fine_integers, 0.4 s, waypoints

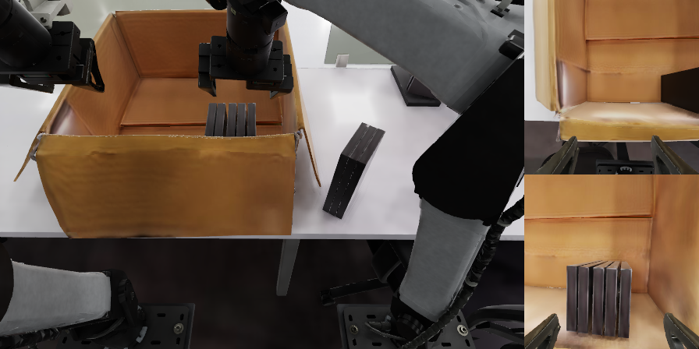R 315 40 250, 38 12 -92, 6 -99 -10, 93. L 260 276 299, 43 2 -90, 3 -100 -1, 68. Camera -91 9 555, 61 0 -79, 0 -100 0
31490,4001,24999,-29684,-611,-5990,9269,26039,27587,29919,-30461,-444,-6854,6811

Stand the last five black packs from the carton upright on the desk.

31797,5640,23075,-29529,-591,-5817,9320,26265,27252,30773,-30534,-46,-7351,6850
